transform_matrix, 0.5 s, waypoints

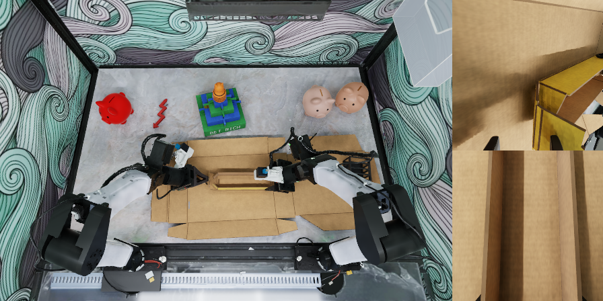R 250 -132 22, 0 58 -82, 100 1 0, 56. L 247 96 43, 4 -71 -70, 7 -70 71, 36. Camera 39 10 893, 35 0 -94, 0 -100 0
right matrix: -0.011 1.000 -0.004 0.250 0.815 0.011 0.579 -0.132 0.579 0.003 -0.815 0.022; gripper: 0.056
left matrix: 0.997 0.068 0.039 0.247 0.076 -0.698 -0.712 0.096 -0.021 0.712 -0.702 0.043; gripper: 0.036

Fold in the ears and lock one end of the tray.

right matrix: -0.011 1.000 -0.005 0.250 0.815 0.012 0.579 -0.132 0.579 0.002 -0.815 0.022; gripper: 0.055
left matrix: 0.998 0.051 0.040 0.247 0.064 -0.669 -0.740 0.085 -0.011 0.741 -0.671 0.048
